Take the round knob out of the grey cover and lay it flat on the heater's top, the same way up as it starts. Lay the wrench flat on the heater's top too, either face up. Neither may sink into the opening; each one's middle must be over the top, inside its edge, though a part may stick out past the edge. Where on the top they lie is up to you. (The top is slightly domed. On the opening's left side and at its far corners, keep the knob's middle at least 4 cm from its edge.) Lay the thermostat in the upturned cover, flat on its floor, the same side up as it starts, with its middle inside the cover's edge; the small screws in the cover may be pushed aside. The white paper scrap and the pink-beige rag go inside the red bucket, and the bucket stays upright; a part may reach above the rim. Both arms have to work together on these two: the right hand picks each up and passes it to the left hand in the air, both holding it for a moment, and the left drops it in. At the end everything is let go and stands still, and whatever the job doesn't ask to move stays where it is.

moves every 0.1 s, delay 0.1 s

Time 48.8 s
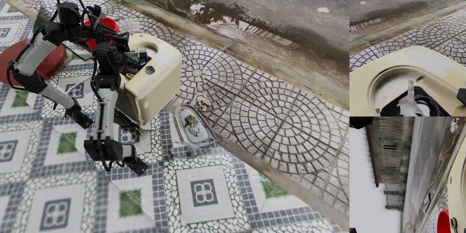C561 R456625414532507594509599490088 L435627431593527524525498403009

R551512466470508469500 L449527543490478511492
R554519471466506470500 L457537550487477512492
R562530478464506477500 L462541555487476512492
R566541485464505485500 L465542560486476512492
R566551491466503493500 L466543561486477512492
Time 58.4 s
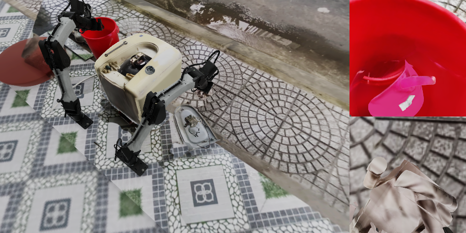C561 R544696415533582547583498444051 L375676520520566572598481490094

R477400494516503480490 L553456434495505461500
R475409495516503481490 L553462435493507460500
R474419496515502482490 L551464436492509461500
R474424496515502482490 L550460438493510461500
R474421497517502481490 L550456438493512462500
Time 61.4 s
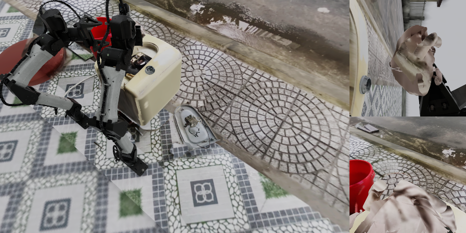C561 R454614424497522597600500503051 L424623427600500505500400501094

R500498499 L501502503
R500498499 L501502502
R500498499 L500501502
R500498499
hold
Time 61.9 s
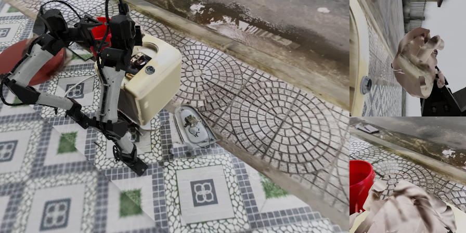C561 R454613424497522598600500503051 L424623427600501505500400502094

hold
R501501502
hold
R500498501
R500497501
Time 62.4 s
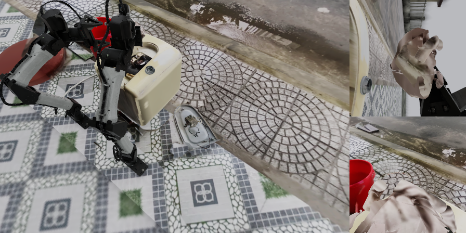C561 R454614424497522597600500503051 L424623427600501505500400502094

R500498500
R500498500
hold
hold
hold
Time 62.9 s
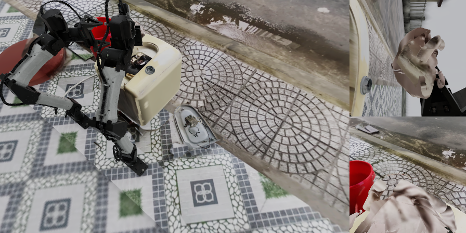C561 R454613424497521598600500503051 L425623427600501505500400502094

L511499501
L521499501
L537496502
L544489504
L542482506504497497500
L537479507505496495500
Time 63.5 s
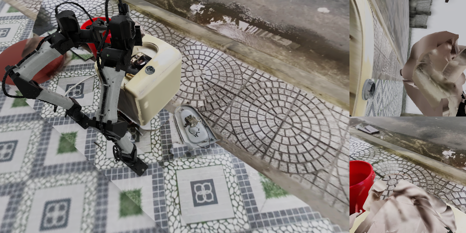C561 R454613424497521598600500503051 L438628426600506500506400506094

L533479507505495495500
L534480506505495495500
R498500500 L533483505504496495500
R491501500499495501490 L534487505504496496500
R483502500499492502490 L524490504503497496500
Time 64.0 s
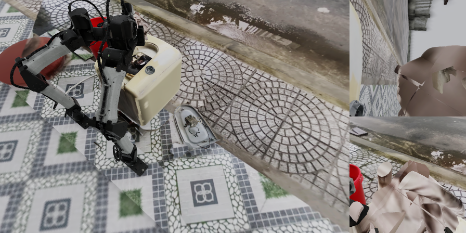C561 R460613424507520598600498493051 L451625428600504503504400504094

R478503501499489502490 L517492503502498497500
R474502501499487502490 L511495502
R473503501498487502490 L510496501
R473503501498487502490 L510497501501499499460
R473503501498487502490 L510497501501499499460
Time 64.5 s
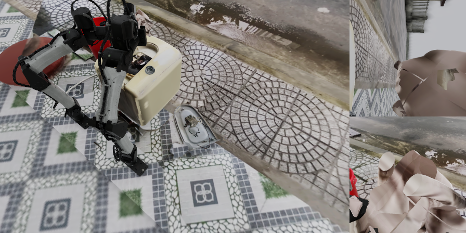C561 R461613423510521597599498490051 L453622429600501505501400501076

R474501501499487502490 L510502501500500500460
R475499502500487502490 L510509501499500502460
R475499502500487501490 L510512501498501503460
R478498502501489501490 L510512499498501503474
R480498502501489501490 L508510497498502503491
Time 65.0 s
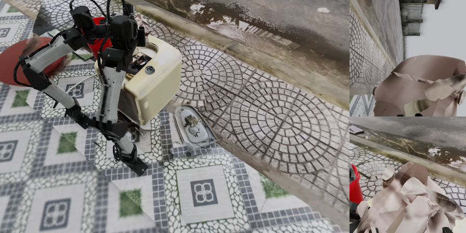C561 R460613423508522597600499492051 L454620429600499507499400500010

R479499502500489502490 L507510498498502503492
R479499502500489502490 L507510498498502503492
R479499502500489502490 L507510498498502503492
R479500502500489502490 L507510498498502503492
R479500502500489502490 L507510498498502503492
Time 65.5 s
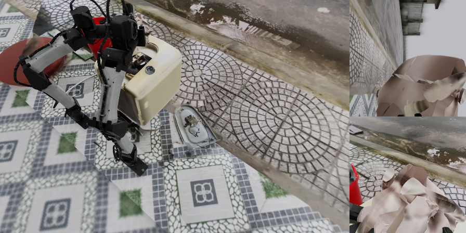C561 R460613423509522597600498492051 L454620429600499507499400500009

R479500502500489502490 L507510498498502503492
R479500502500489502490 L507510498498502503492
R479500502500489502490 L507510498498502503492
R479500502500489502490 L507510498498502503492
R479500502500489503490 L507509498498502503492
R479500502500489503490 L507510498498502503493
R479500502500489503490 L507510498498502503493
R479500502500489503490 L507510498498502503493
R479500502500489503490 L507510498498502503493
R479500502500489503490 L507510498498502503493
R479500502500489503490 L507510498498501503493
R479500502500489503540 L507510498498501503493
R479500502500489503540 L507510498498502503493
R480500502500490502534 L506509497498502503493
R501505502 L498499498
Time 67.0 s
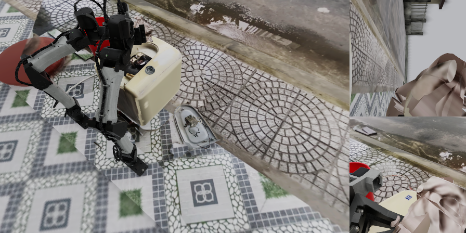C561 R453611423497520598600499503089 L457625430600503507503400503009

R508509503497503501500 L493487495502501496493
R514510503497506500500 L491482495503501495493
R519510504497508500500 L491483497503500495493
R520509495496509499500 L481481498503500495493
R517506485496509499500 L471479500504499495493
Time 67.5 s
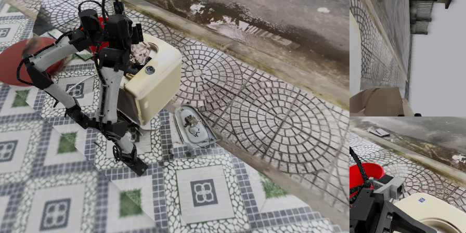C561 R449611423490519598600501510090 L458627429600506505505400504009

R516502468496510499500 L458481518508492498493
R514498452496511499500 L452489538511485501493
R513494448498511498500 L453502557514478507493
R511492452499511498500 L458512567515474511493
R511499470498509499500 L459517572515471515493
